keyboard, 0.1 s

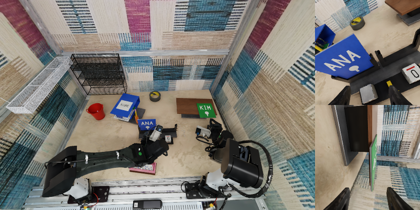R 345 688 429, 4 19 98, 2 -98 19, 59. L -30 650 328, 8 49 87, 91 33 -27, 60. Camera 784, -1 76 65, 100 1 0

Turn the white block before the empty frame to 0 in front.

R> d1 r1 w11 L> d23 f12 s6 k1 q2 l3
